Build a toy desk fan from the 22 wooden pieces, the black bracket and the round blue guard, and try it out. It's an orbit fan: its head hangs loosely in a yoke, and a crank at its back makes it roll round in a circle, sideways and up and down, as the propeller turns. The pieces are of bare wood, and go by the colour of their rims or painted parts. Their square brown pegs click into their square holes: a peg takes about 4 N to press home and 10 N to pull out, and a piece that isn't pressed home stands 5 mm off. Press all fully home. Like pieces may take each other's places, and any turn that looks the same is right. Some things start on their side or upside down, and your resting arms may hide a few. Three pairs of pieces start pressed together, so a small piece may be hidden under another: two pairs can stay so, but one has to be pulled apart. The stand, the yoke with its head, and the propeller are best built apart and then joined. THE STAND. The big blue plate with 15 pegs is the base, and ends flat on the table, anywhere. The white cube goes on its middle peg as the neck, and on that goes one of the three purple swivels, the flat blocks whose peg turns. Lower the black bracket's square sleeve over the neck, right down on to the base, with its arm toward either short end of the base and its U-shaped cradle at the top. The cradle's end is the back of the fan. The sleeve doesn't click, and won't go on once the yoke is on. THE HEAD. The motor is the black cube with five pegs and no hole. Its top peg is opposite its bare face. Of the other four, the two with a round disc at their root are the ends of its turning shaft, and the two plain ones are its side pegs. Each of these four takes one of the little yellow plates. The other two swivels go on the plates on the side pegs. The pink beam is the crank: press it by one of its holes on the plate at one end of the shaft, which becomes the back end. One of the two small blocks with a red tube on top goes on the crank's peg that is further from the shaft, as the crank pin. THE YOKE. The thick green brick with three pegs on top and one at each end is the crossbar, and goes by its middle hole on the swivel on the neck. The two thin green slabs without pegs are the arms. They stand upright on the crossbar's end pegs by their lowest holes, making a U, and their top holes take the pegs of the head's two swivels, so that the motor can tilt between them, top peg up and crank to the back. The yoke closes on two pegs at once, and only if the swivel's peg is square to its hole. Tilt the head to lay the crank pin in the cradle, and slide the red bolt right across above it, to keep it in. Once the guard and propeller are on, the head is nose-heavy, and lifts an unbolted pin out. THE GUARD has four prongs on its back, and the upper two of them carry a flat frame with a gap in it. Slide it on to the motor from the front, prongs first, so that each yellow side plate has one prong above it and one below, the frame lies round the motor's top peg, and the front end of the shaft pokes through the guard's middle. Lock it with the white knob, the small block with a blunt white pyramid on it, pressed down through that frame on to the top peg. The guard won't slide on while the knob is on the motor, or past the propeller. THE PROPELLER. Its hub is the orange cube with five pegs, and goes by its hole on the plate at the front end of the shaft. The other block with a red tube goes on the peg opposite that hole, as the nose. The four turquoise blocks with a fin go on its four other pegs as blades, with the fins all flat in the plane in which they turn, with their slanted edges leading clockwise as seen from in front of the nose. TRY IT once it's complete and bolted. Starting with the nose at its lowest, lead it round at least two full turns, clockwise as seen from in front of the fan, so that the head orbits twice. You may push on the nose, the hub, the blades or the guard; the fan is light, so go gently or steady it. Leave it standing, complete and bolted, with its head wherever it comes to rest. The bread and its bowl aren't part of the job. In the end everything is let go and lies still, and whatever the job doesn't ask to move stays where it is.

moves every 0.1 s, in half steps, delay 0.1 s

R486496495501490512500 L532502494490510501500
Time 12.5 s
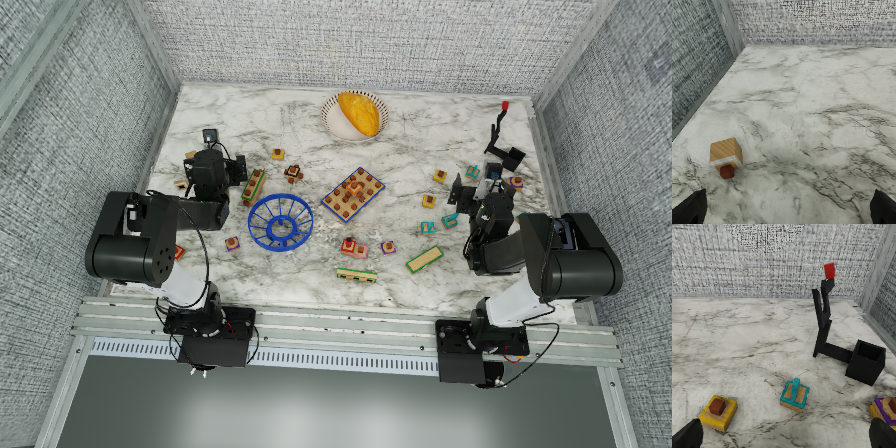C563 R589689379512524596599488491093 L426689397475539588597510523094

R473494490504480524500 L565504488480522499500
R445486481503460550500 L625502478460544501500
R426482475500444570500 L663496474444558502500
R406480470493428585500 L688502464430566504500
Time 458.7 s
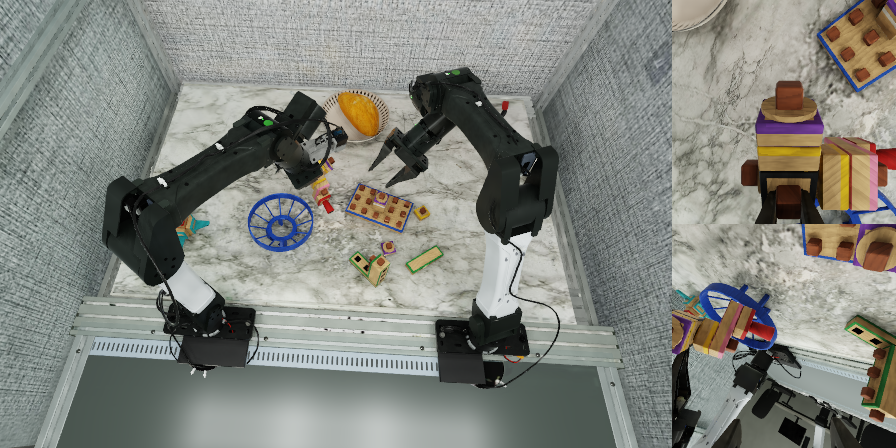C563 R527672368432567470573556460049 L488673374517591539554524419013

R530562470575398487500 L502488498
R532564472571396487500 L502494500
R532562474569394488500
R533560478567392486500
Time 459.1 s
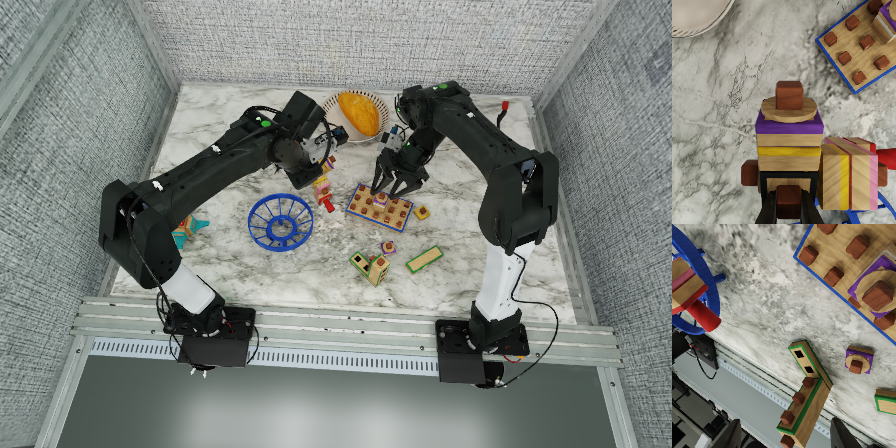C563 R529679362450580467580557519049 L488671373519590540554525419013

R531560478563390486500
R531560480561388484500
R531560482557386484500
R531560482553386481500
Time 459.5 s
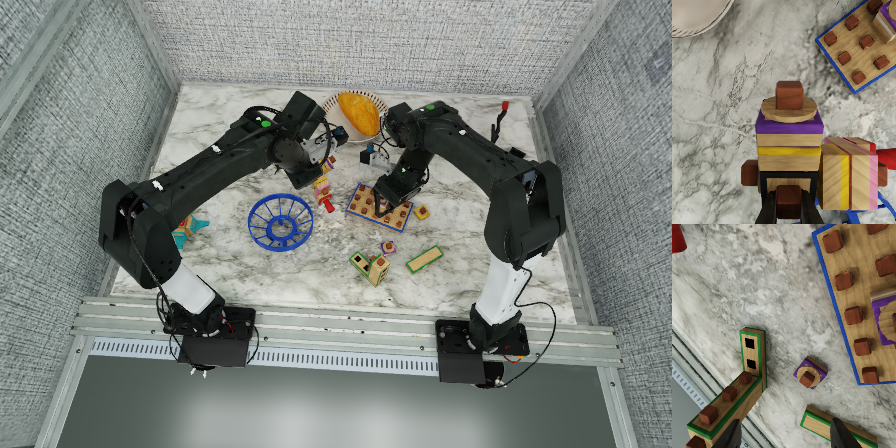C563 R530687355474592472551538577049 L488671373519590540554525419013

R529558484551384481500
R529558484547384477500
R529558484545384475500
R529558486535408478500
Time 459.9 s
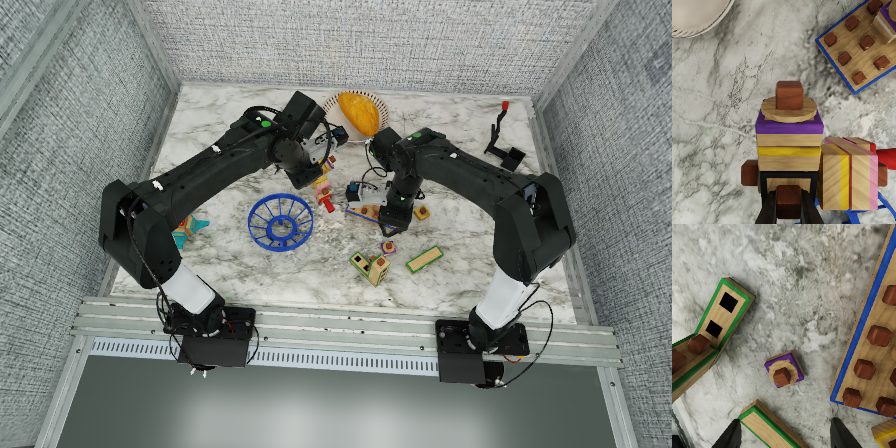C563 R531694349492598481507519598049 L488671374519590540554525419013

R529556486527430482500
R524538498519458487500
R516522507513478491500
R511510513510490493500
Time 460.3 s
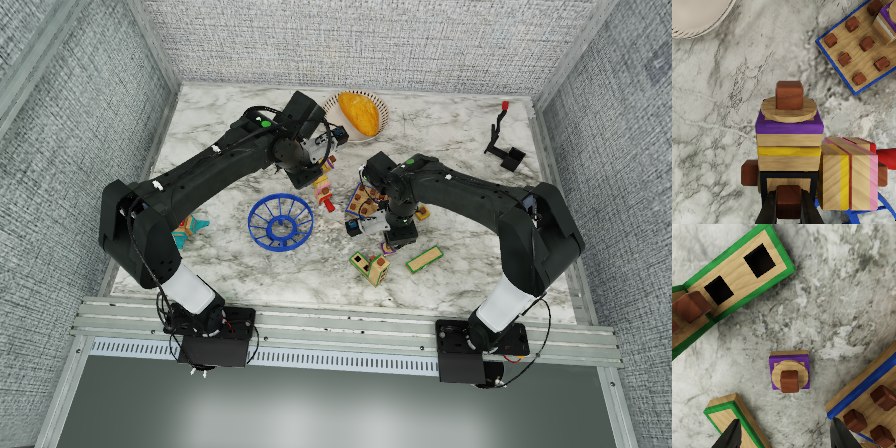C563 R533701345503600492473509596049 L488671374519589540554525419013

R513510509506494494500
R514510503503496492500
R516510501503498492500
R514510499501500492500
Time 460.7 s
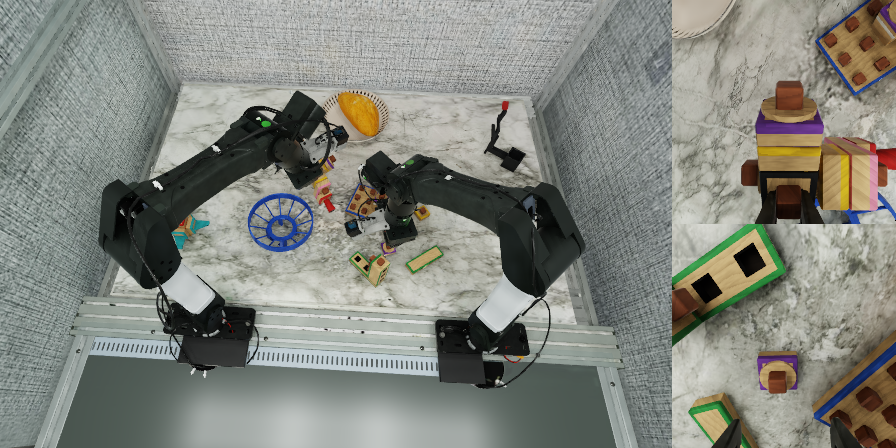C563 R533701347503600495471506596049 L488671374519589540554525419013

R510508497
R504502500
R502502498
R502502496
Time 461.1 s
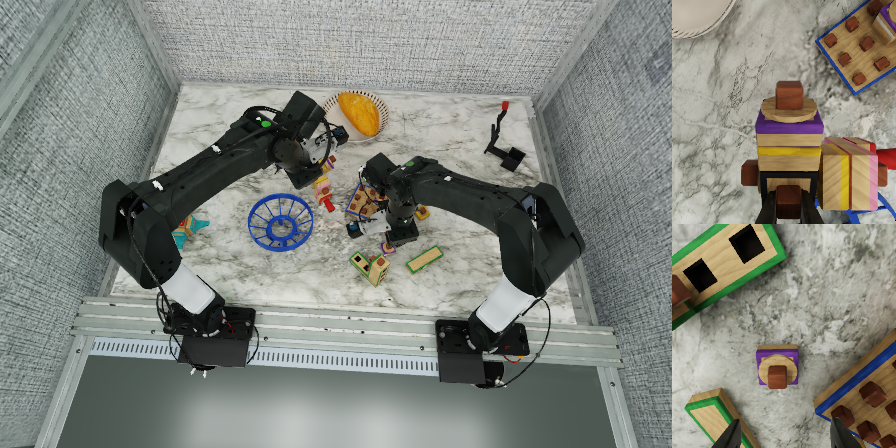C563 R535701347506600496471506596049 L488671374519589540554525419013

R502502496
R500502496
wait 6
R500512498
R498522496
R496544494498500502500
R490560497
R486562499500498502500
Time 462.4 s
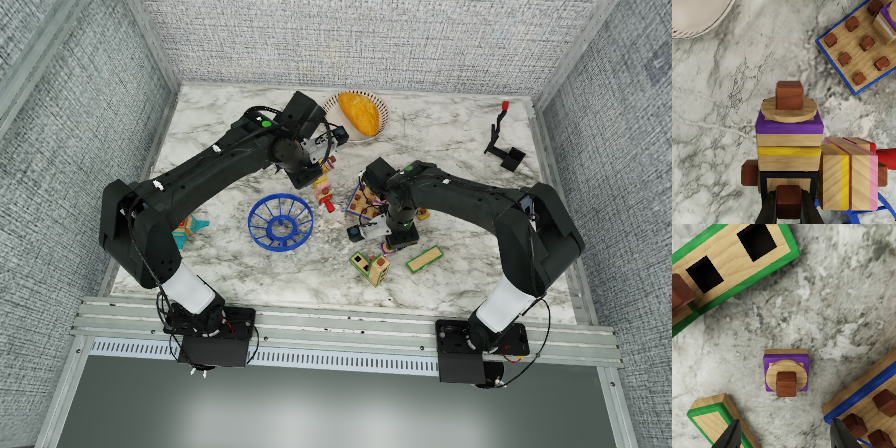C563 R535706345507600495471507595049 L488672374519590540554525419013

R482556503
R482538507502498506500
R487528509502500506500
R488518507
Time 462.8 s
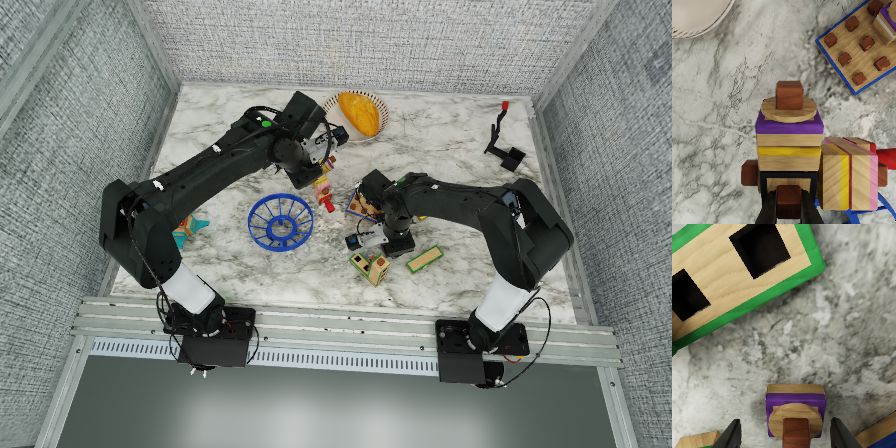C563 R534712344507600495470507595049 L488672374519590540554525419013

R492514505
R494510502
R496510500
R496510500498500502460
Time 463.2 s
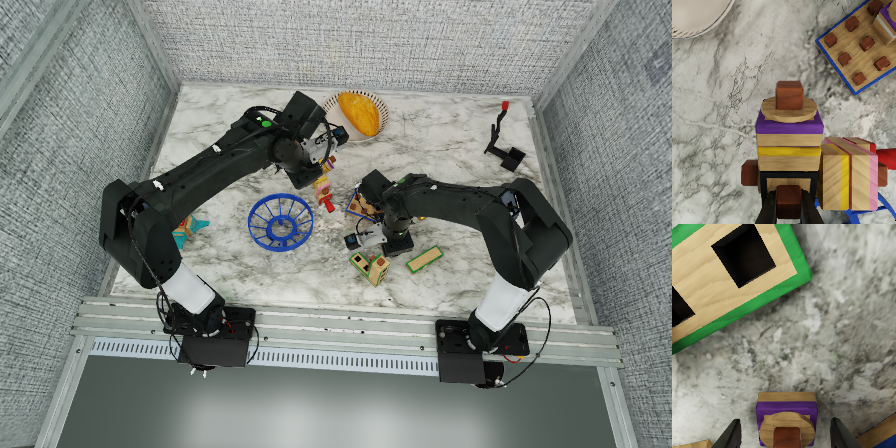C563 R534713345506600496470506595049 L488672374519590540554525419013

R496510500498500502460
R496510498498500502470
R498508498498500500471
R498508498498500500471
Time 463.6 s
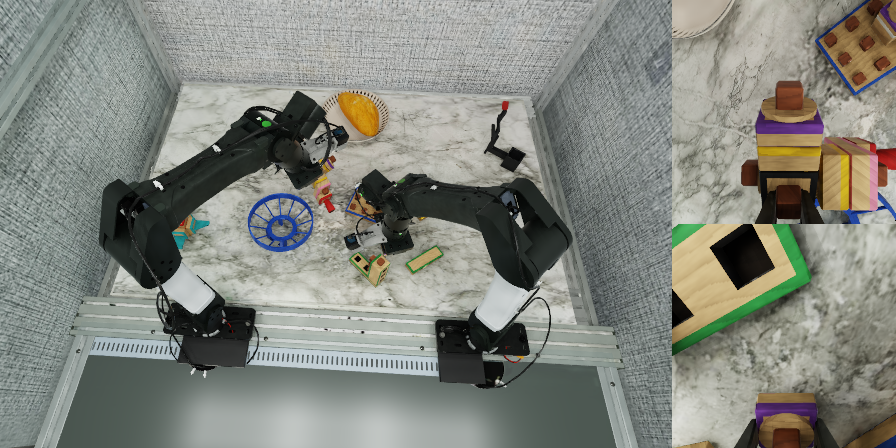C563 R534713345506600496470506595030 L488672374519590540554525419013

R500508498
R498508498
R498508498
R500494498
R500480498
R513442513498524500490
R526404530498548502490
R543392553502580502490
R560398564504602502490
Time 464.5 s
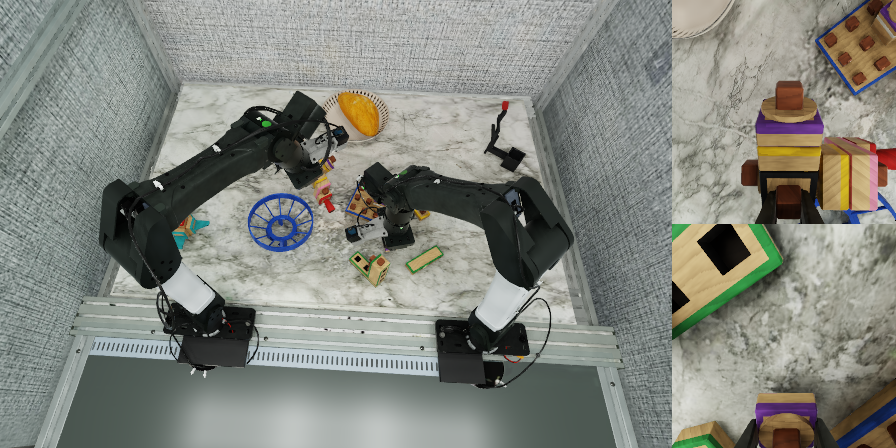C563 R535707348505600493482507598030 L488672374519590540554525419013

R572420562500614498490
R574436557498618498490
R572452562498620498490
R572468566498622498490
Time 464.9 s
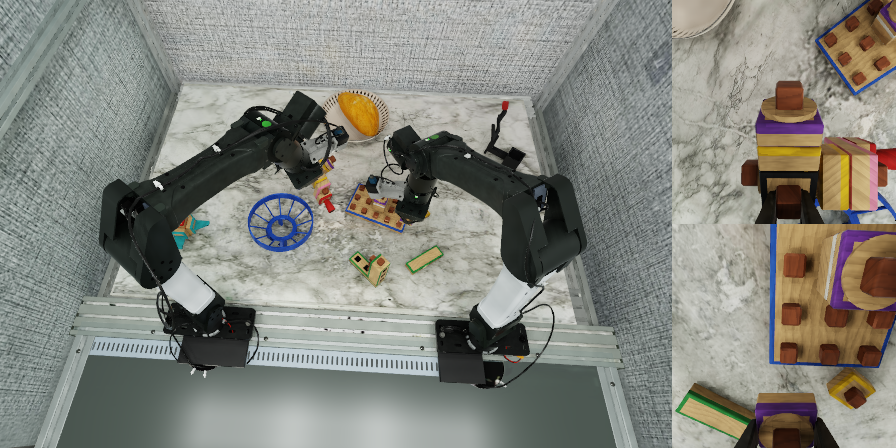C563 R548695361499600494544506590030 L488672374519590540554525419013

R564508560498602498490
R558538554500580498490
R532546536502548498490
R514542525504526500490
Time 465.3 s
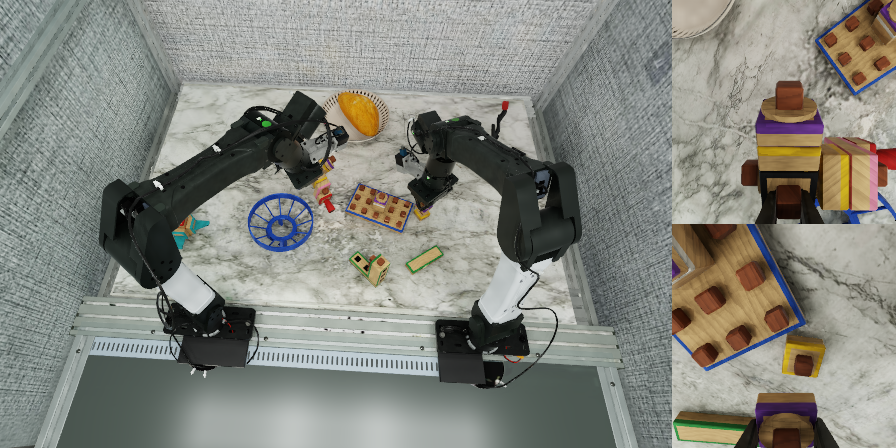C563 R558701369497600491579508561030 L488672374519590540554525419013

R503520516506512500490
R501504514506506500490
R501496512506504500490
R503494510
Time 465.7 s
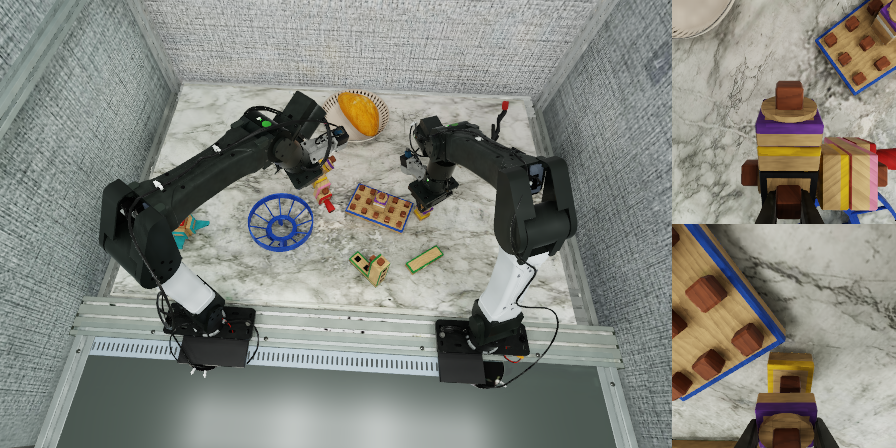C563 R558704370497600491582508557030 L488672374519590540554525419013

R503494508
R502494506
R502494506
R502494506
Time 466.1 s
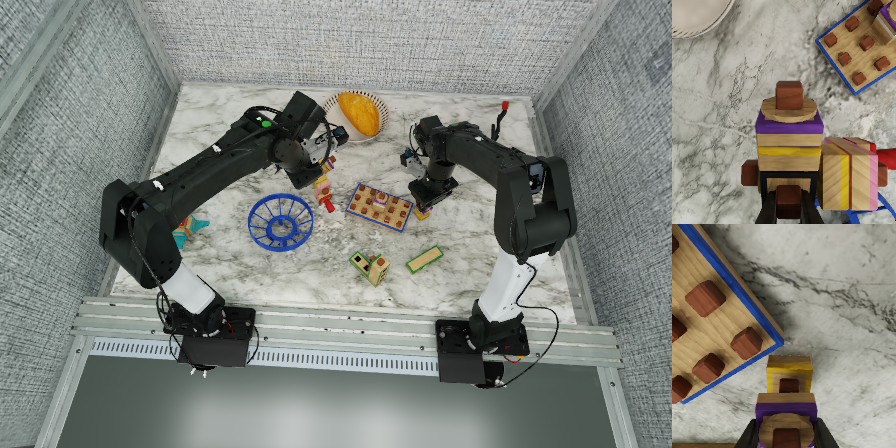C563 R558704370497600492582508557030 L488672374519590540554525419013

R502494504
R502494504
R500494504
R500494504
R500496504
R500496504
R500496504
R500496504
R500496504
R500496504
R500496502
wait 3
R500502500502502500490
R500508498504506498490
R502508498504506498490
R504512494
R503512490
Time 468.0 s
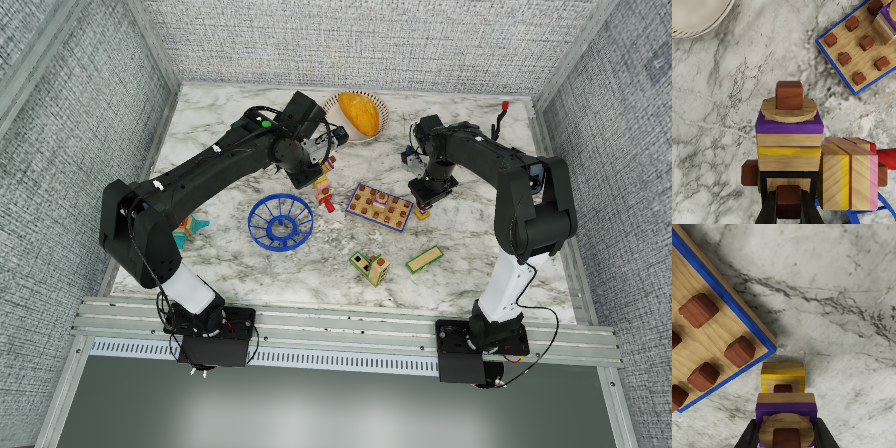C563 R559704371497600495583505555030 L488672374519590540554525419013

R501514488
R501512488
R501512488
R501510488
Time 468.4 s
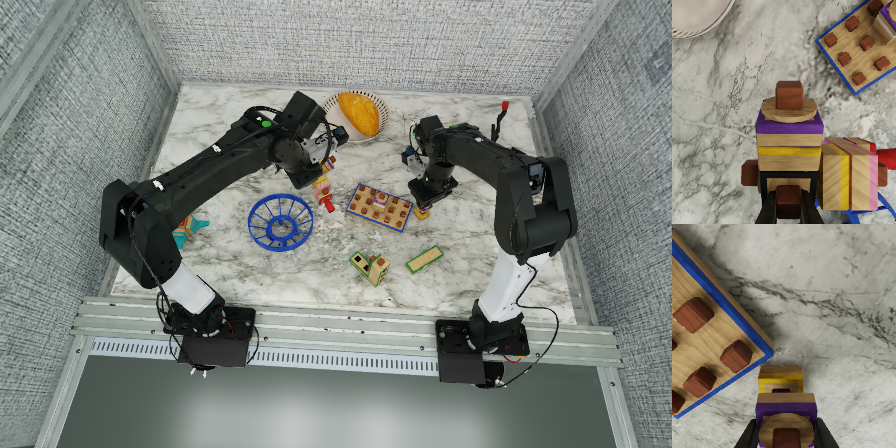C563 R559704372497600496584505554030 L488672374519590540554525419013

R501510486
R501510486
R503510486
R501508488
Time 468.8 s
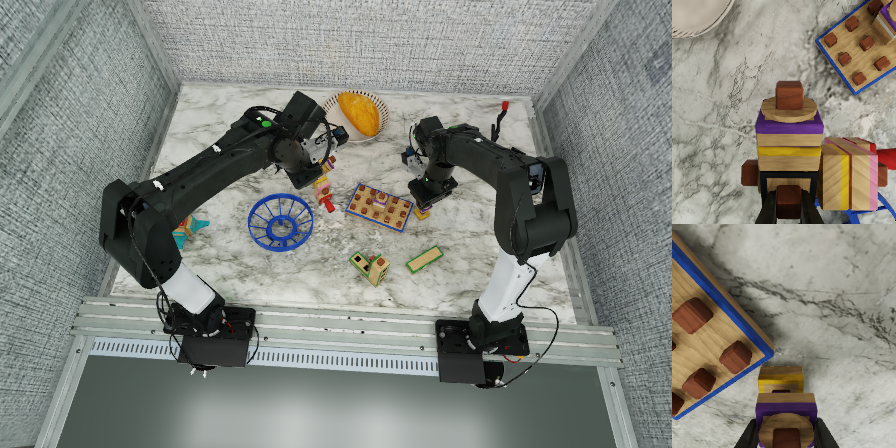C563 R559705371497600495584505554030 L488672374519590540554525419013

R499504492
hold
hold
hold
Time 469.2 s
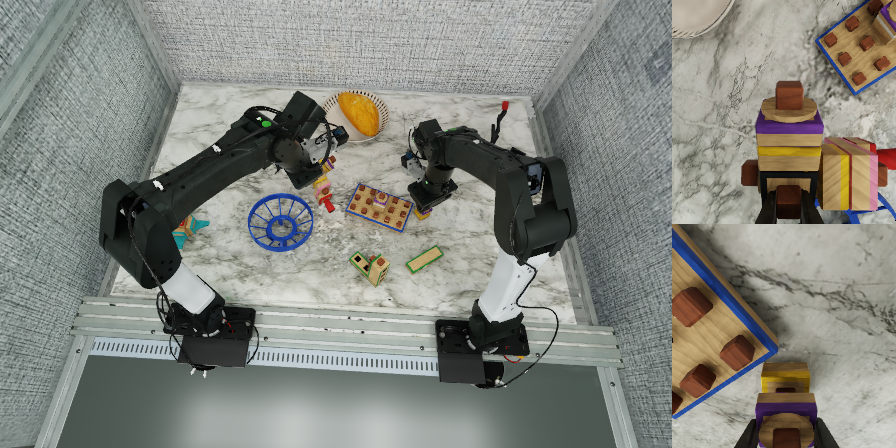C563 R559706370498600494584505554030 L488672374519590540554525419013

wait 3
R502502498
hold
R502502498
R502502500
R502504500
R500504502
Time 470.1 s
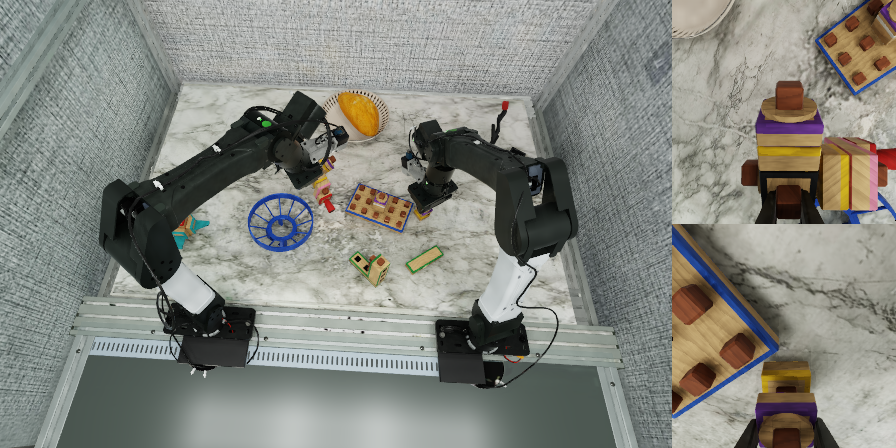C563 R559706369498600494584505554030 L488672374519590540554525419013

R500506502
R500508502
R502506500
R502506500
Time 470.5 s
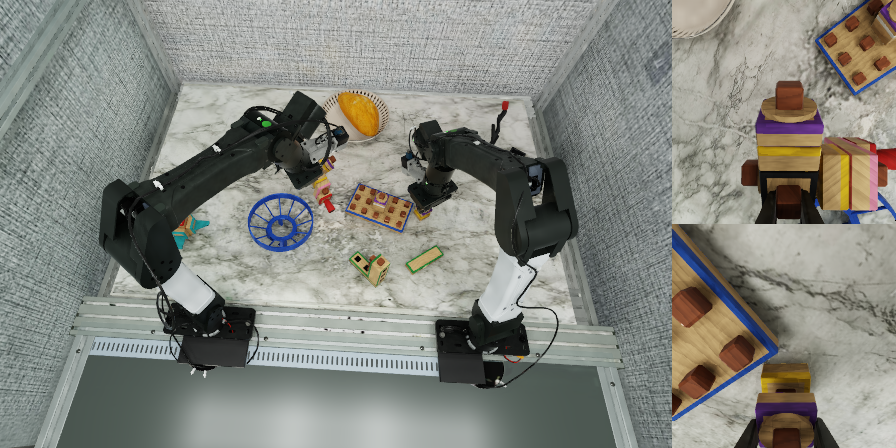C563 R559706370498600495584505554030 L488672374519590540554525419013

R502506500
R502504500
R502504500
R502504498
R502504498
R500504498
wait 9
R500506500
R500508500
R500512500
R500516498
R502520496
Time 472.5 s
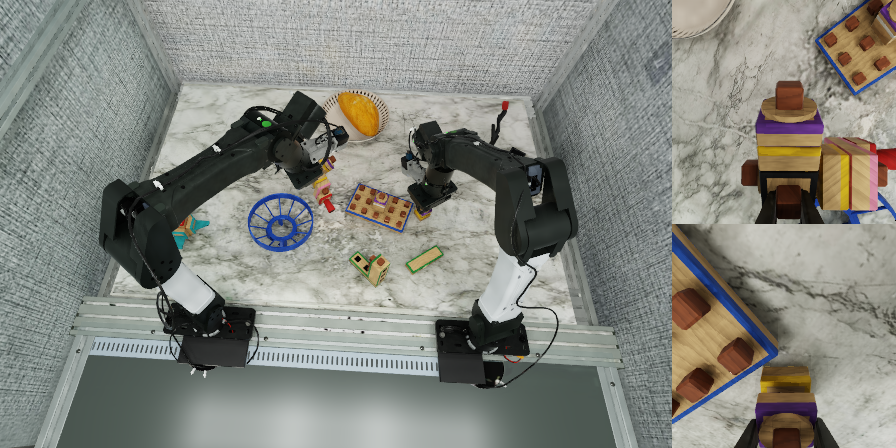C563 R559707370498600495584505554030 L488672374519590540554525419013

R502522494496500500490
R505530486492500499490
R507538480488500497490
R505536480488500497490
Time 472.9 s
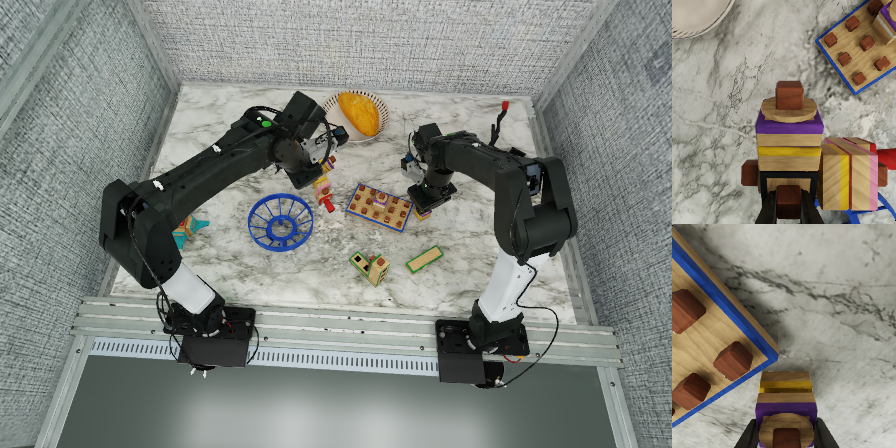C563 R559709370497600495584505554030 L488672374519590540554525419013

R505534478488500497490
R506538474486500497490
R506538474486500497490
R506538474486500497490
R506538474486500497490
R506538474486500497490
R503522486492500499490
R500506496498500500490
R502506496
R502508496
R500508496
R500508496
R500508496
R500508496
R500508496
R500508496
R500508496 L504498504495488488490
R500508496 L508498507493478478490
R502508496 L517498513483456459490
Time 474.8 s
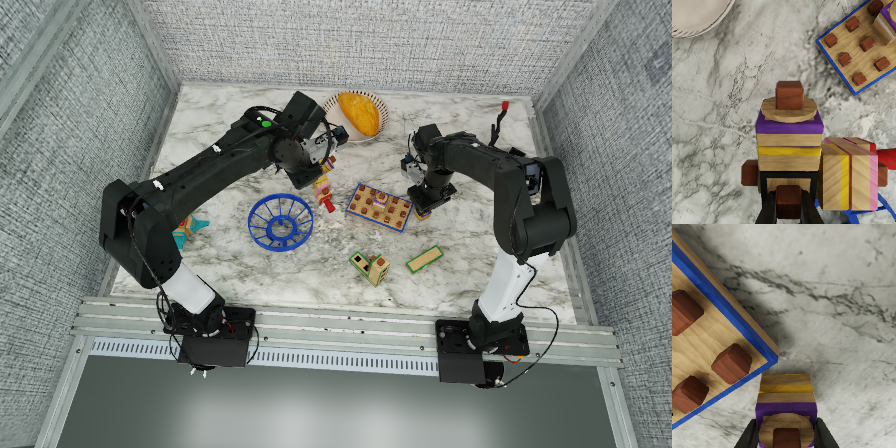C563 R559709370497600495584505554030 L488672374519590540555524420013

R500508496 L523498519476440441490
R500494496 L525496522467428430490
R500480496 L532494524463424424490
R484432495514508507490 L538488524459424420490
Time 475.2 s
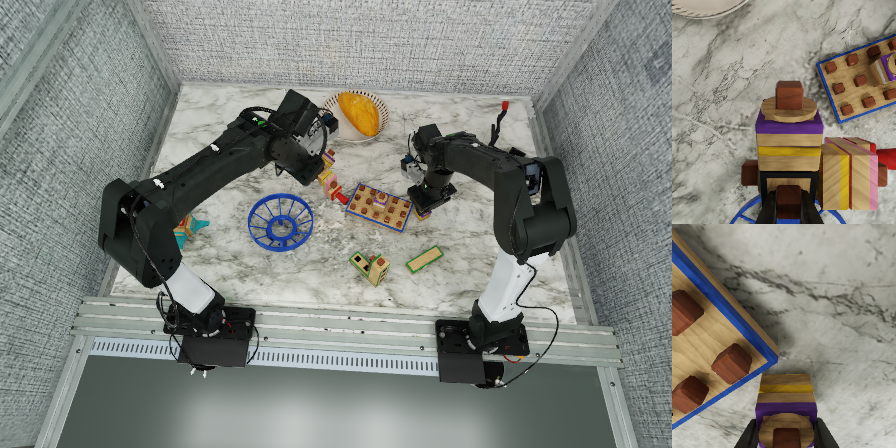C563 R559709370497600495584505554030 L489672376529588537578500437013

R464386496531516512490 L542484525457424419490
R434354504558528530490 L542484525451426417490
R414348503575538545490 L542482527449428417490
R404370506574544561490 L542482529443432419490
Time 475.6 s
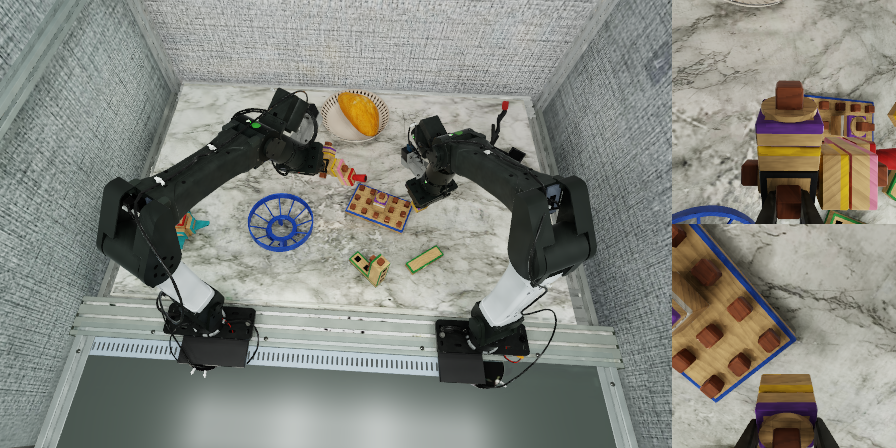C563 R552691367488598517588502548030 L492673381548581533587456480013

R397384521573546576490 L544480529439436420490
R388388539568544590490 L544480531435440420490
R381382548564538600490 L542480529433442420490
R366382567559530600490 L542478529429446422490
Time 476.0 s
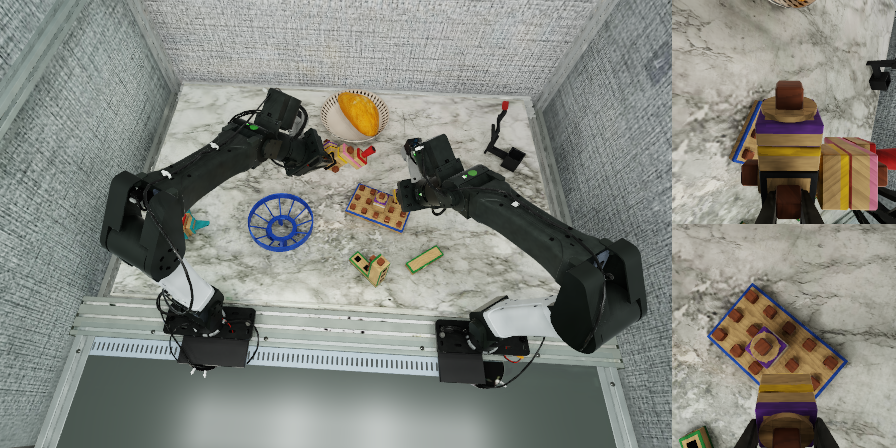C563 R538681364464579549592521534030 L496674385565571528566429524013

R353380580552522597490 L544474531425450423490
R383404580539516572490 L542472531438460434490
R422432571527512548490 L540472530448470445490
R461444553522510531490 L527474520470484462490
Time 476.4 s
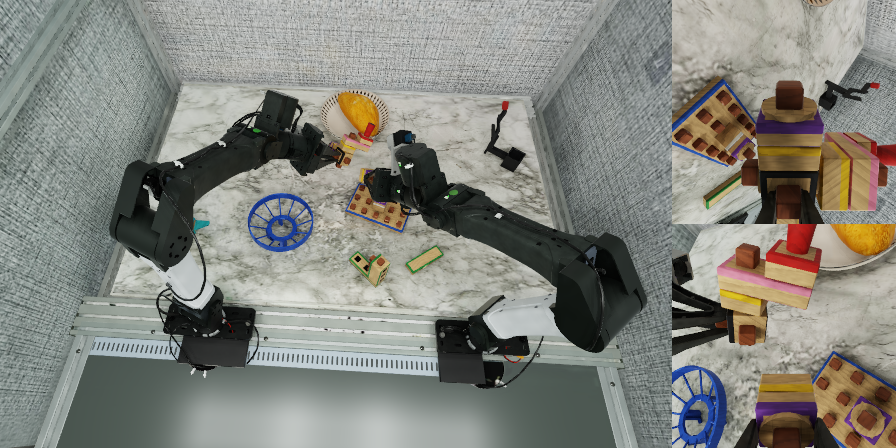C563 R521676372446557562584545532030 L500675389578558524534428561013

R476438538521506523490 L517476513482492475490
R484436529519504519490 L509476509493496484490
R487442523517504515490 L505478508497498488490
R489448521515502513490 L503482508501500492490
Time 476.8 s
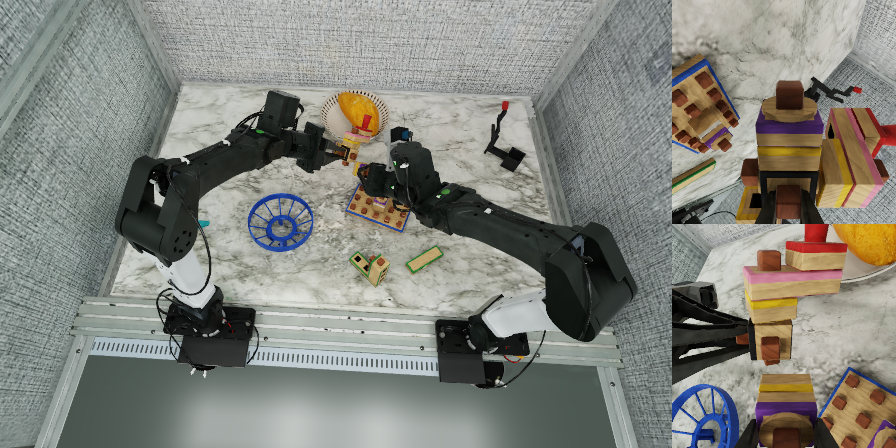C563 R520675374445553564582548531030 L502675390581554523526431568013

R489450519515502511490 L501482508501502492490
R491454517515502509490 L500486506502502494490
R493464512510502507490 L500488506
R496478506506502504490 L502492504
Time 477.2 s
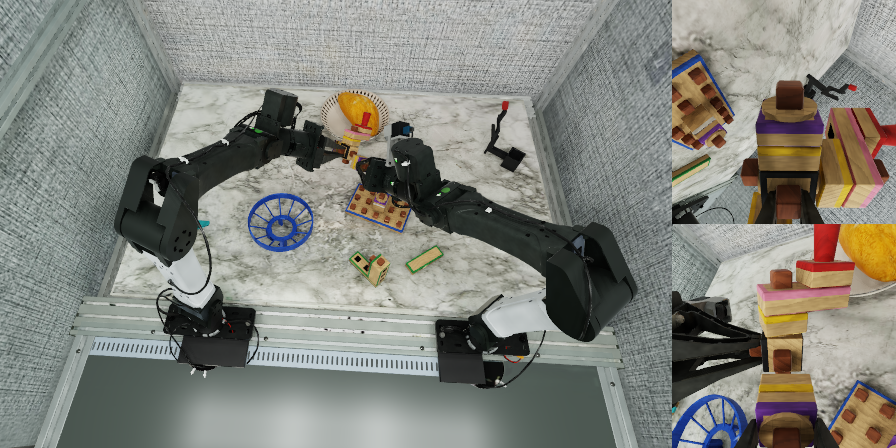C563 R518670376443548567580549533030 L502674390582552523525431568013

R500490502 L502492504
R502496500 L502494504
L502494504
hold
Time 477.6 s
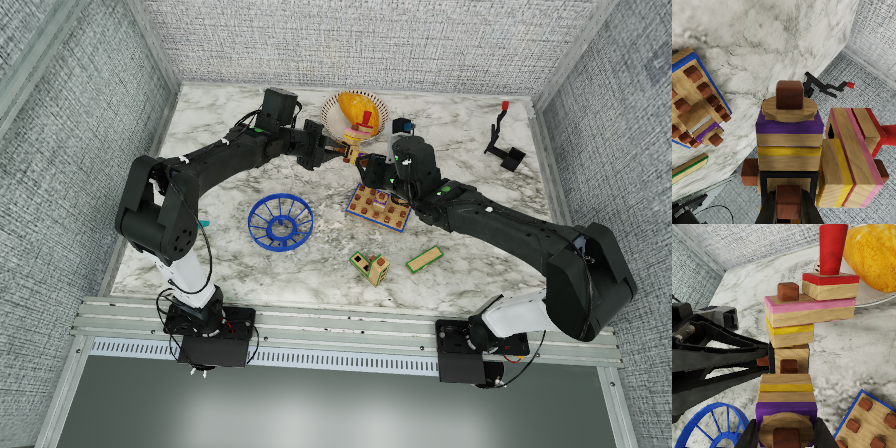C563 R518669377443546568580550533030 L502673390583551523524430567013

hold
hold
hold
hold
hold
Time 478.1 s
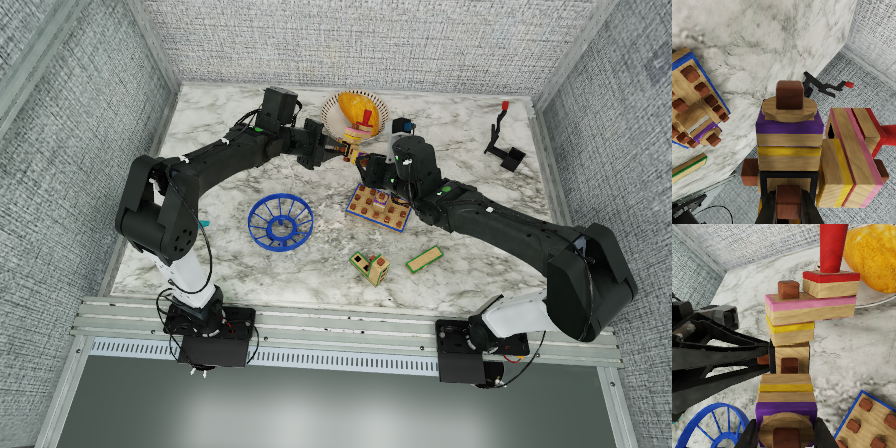C563 R518668377443546568580550533030 L502673391583551523524430567013

R500504498
R500504498
R504502504500498498490
R507502510
R507500514
R505502510500494498490
R496506506498494498490
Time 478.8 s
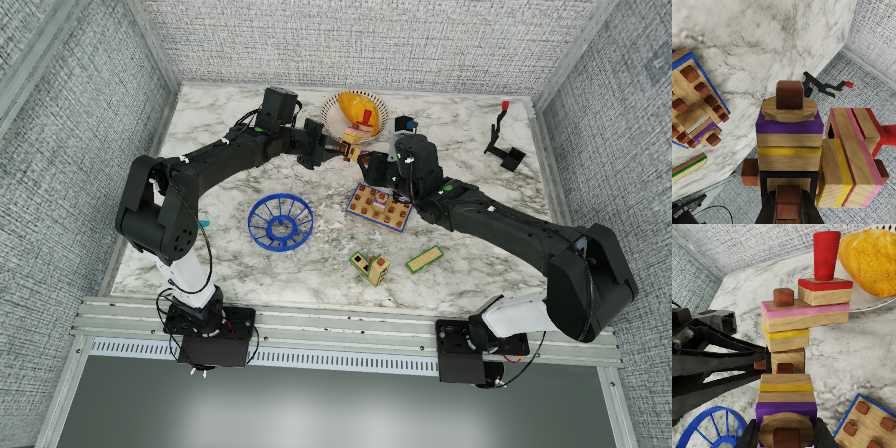C563 R520667378444545569580550532030 L502673391583551523524430567013

R492512505498492498490
R488514505498494498490
R488518507498494496490
R488518507498494496490
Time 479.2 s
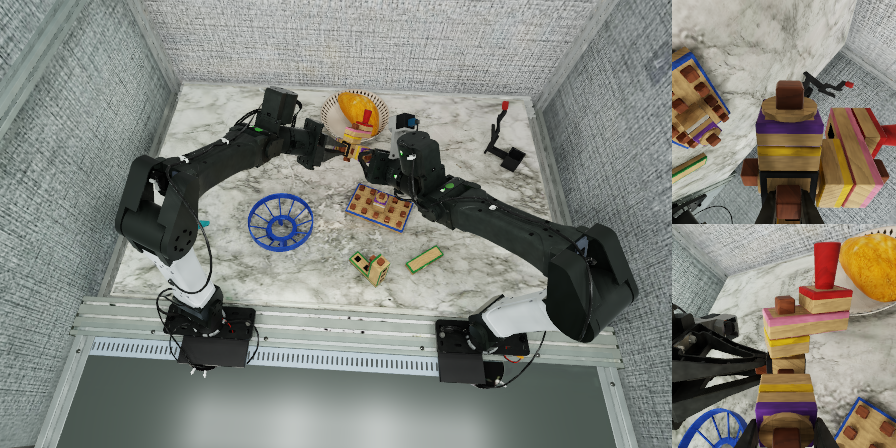C563 R520667378443545569580550533030 L502673391583551523524430567013

R488518507498494496490
R490516507
R492514505
R492514505
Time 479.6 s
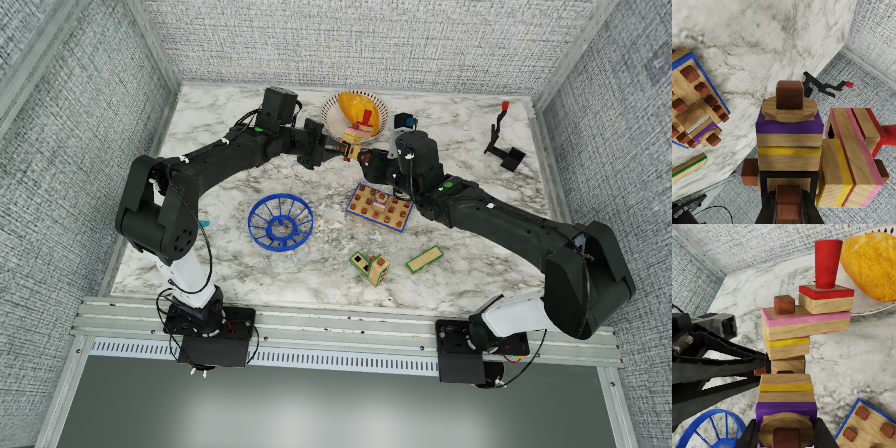C563 R519667379443545569580549533030 L502673391583551523524430567013

R492514505
R492514505
R494512502
R496504502
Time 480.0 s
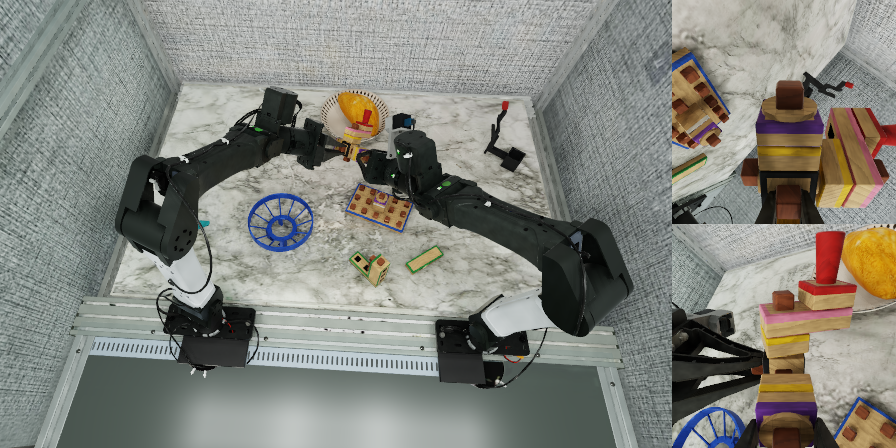C563 R519669379443547567580549534030 L502673391583551523524430567013

hold
hold
hold
hold
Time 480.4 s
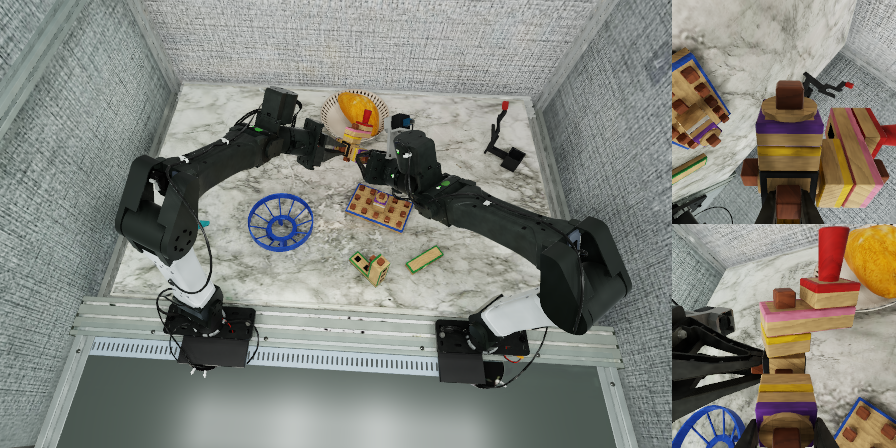C563 R518669379442547567580549535030 L502673391583551523524430567013

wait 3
R498500502
hold
R498502504
R498502502
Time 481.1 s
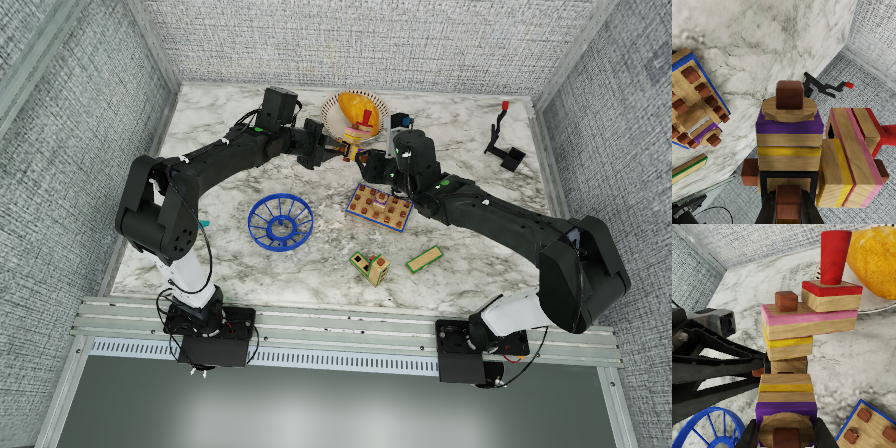C563 R518669380442547567580549535030 L502673391583551523524430567013

R498502502
R498502504
R496502504
R496502504
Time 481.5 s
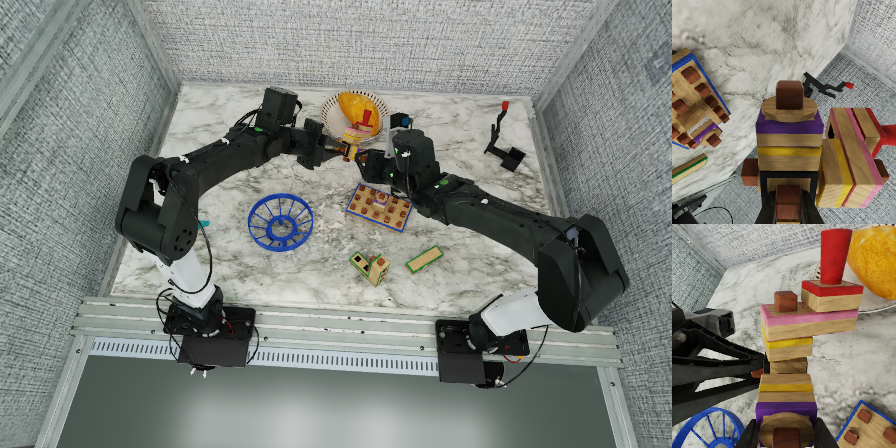C563 R518669380442547567580549535030 L502673391583551523524430567013

hold
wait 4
R496500500
R494502504
R494504506
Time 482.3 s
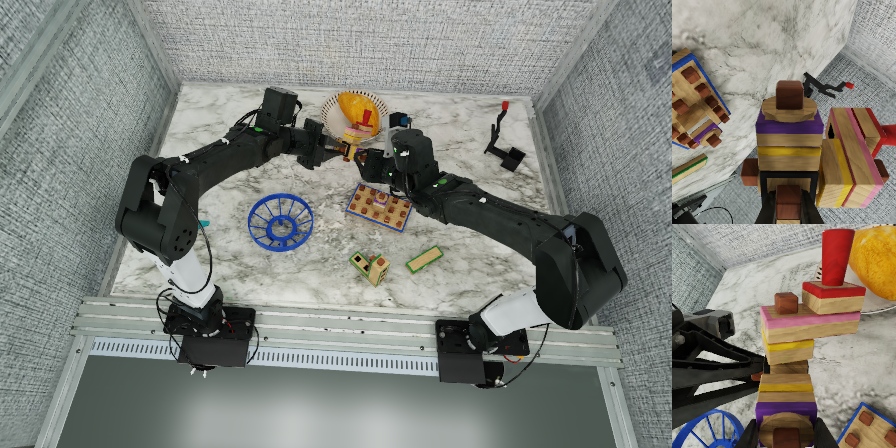C563 R517670381442547567580549535030 L502673391583551523524430567013

R497508508 L511490485502506496490
R494512506498502500490 L520480473501514492490
R496512504 L522476471501516490490
R498514504 L526470464501518486490
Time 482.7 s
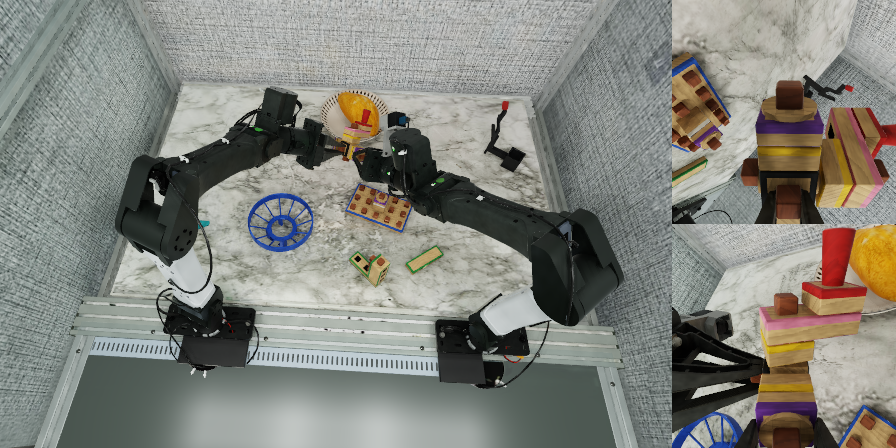C563 R517670382442547567580549535030 L502673391582552524524430567013

R500514502 L531464458499522484490
R498516502 L535462454499524482490
R500516500496502498490 L535460452499526482490
R500518500 L539456447501528480490
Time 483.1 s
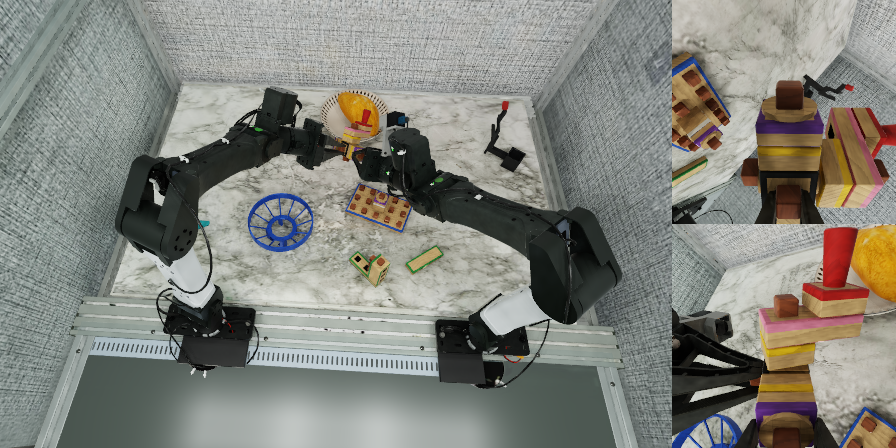C563 R516671382442546567580549535030 L502673391582551524524430567013

R502518500 L541454445501528480490
R502520500494502498490 L542450441501530478490
R502522500494502498490 L544446437501534478490
R500522500494502496490 L546446437500534476490
R500522500494502496490 L546446437500534476490
R500522500494502498490 L546446437501534478490
R500522500494502498490 L546446437501534478490
R500522500494502498490 L544446437501534478490
R500522500494502498490 L546446437500534476490
R500522500494502498490 L546446437500534476490
R500522500494502498490 L546446437501534478490
R500522500494502498490 L544446437501534478490
R500514500 L535458452501526482490
R500510498498502498490 L526468464501518486490
R500506498 L520476475501514490490
R502502500498502500490 L515480481501510492490
R504500500 L511486485500508494490
L507490490500506496490
R502498498500502500490 L504492494500504498490
R502496498 L502496498500502498490
R502494498 L498498500500500500490
R502494498 L494502504500498502490
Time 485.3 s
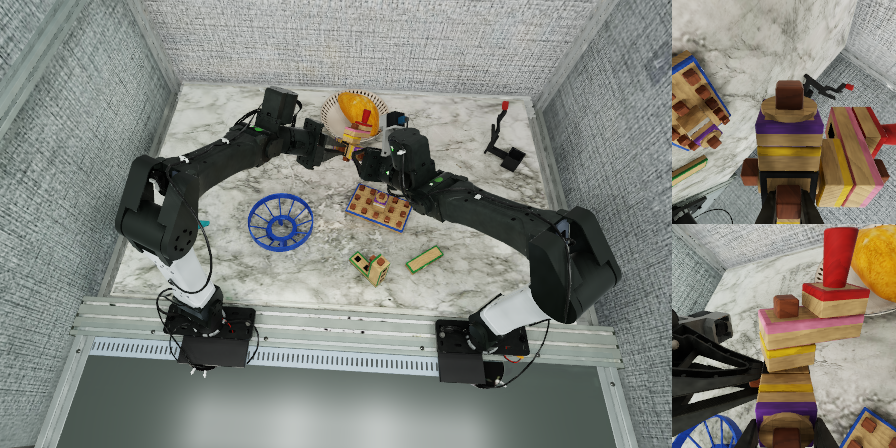C563 R516671382442547567580549535030 L502673391582552524525430567013

R504492498500502502490 L494506506500496502490
R504492498 L496504504
R504494498 L496506502
R502494496 L496506502
R502494496 L496506502
R502494498 L496506504
R504494498 L496506502
R504494498 L496506502
R504494498 L496504502
R504494498 L498504502
R504494498 L496504502
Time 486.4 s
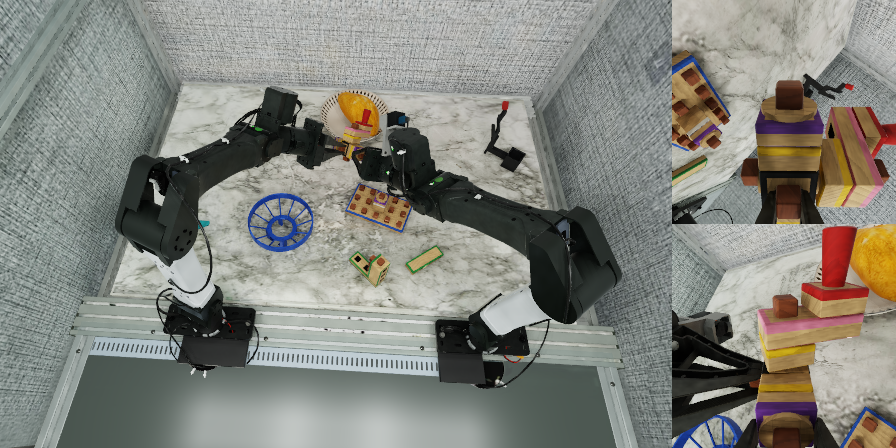C563 R516670382442547567580549534030 L502673391582551524525430567013

R502496498 L496506502
R500496500 L494506502
L494506502
L494506502
